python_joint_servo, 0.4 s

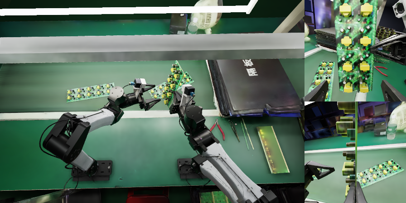R joints 27 48 28 6 12 16, 308 -151 237, 94 25 -23, 20 -95 -24, 3. L joints -30 101 44 56 45 -11, 327 -60 203, 26 -97 -1, -95 -26 19, 86. Camera 0 -38 859, 40 -1 -92, -2 -100 0
right.servo_j([0.477, 0.839, 0.495, 0.110, 0.214, 0.286])
right.gripper.move(0.003)
left.servo_j([-0.530, 1.766, 0.767, 0.982, 0.778, -0.186])
left.gripper.move(0.086)

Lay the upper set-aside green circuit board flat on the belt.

right.servo_j([0.475, 0.829, 0.492, 0.143, 0.212, 0.284])
right.gripper.move(0.000)
left.gripper.move(0.085)
